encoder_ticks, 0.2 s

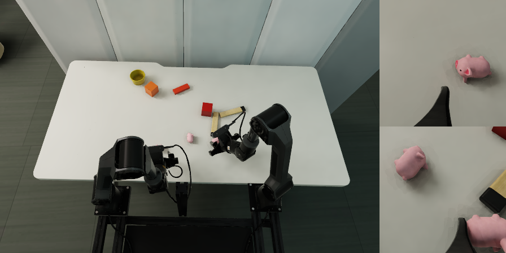R joints 34 116 -18 0 -45 -3, 257 -127 25, 55 37 -75, 56 -83 0, 42. L joints -84 112 -23 -93 -51 4, 176 133 63, 72 9 -68, 12 -99 0, 79. Camera -189 25 1021, 47 -3 -88, -2 -100 2
2436,3373,1841,2051,1531,2013,42,1097,3327,1792,986,1470,2089,79

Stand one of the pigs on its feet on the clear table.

2442,3260,1847,2057,1642,2011,40,1097,3327,1792,986,1470,2089,78
